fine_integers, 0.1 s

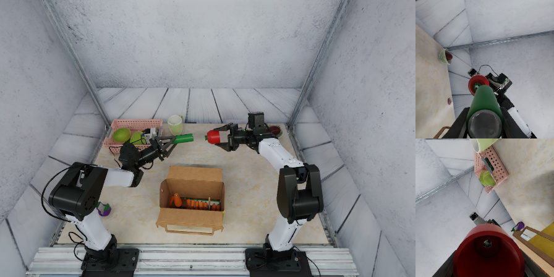R 419 -98 249, 30 90 -32, -54 -12 -84, 62. L 396 84 248, 52 -84 15, -18 6 98, 35. Camera -145 -56 875, 66 0 -75, 0 -100 1
41908,-9826,24944,-17418,7523,1109,6179,39648,8422,24830,14127,3094,5559,3452

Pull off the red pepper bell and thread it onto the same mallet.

41634,-9952,26585,-17320,6948,965,5605,39675,8442,24829,14122,3112,5573,2926
